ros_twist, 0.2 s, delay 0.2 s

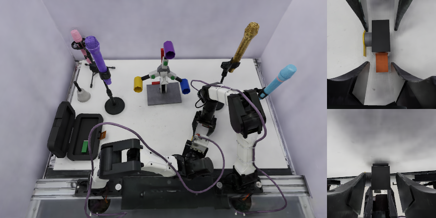R 237 -162 31, -39 16 -91, -37 -93 -1, 56. L 154 -126 48, 80 -33 -49, -39 -92 -1, 42. Camera -157 12 948, 51 1 -86, -1 -100 -1

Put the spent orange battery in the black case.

right_twist: {linear: {x: 0.001, y: 0.000, z: 0.001}, angular: {x: 0.00, y: 0.00, z: 0.00}}
right_gripper: {position: 0.056}
left_twist: {linear: {x: 0.000, y: 0.002, z: 0.001}, angular: {x: 0.00, y: 0.00, z: 0.00}}
left_gripper: {position: 0.042}
